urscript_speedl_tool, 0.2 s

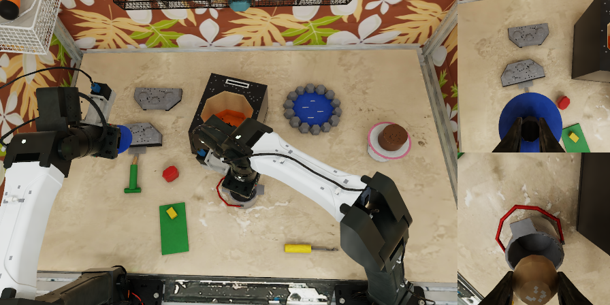R -5 765 253, -3 100 2, 40 0 92, 46. L -298 651 334, 9 84 53, 98 3 -21, 20. Camera 866, -5 91 40, 100 5 0

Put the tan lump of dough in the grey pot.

speedl(in_tool([-0.001, 0.002, 0.053, 0.02, -0.11, 0.05]), a=5) # right
rq_move(162) # right
speedl(in_tool([0.000, 0.000, 0.000, 0.00, 0.00, 0.00]), a=5) # left
rq_move(255) # left
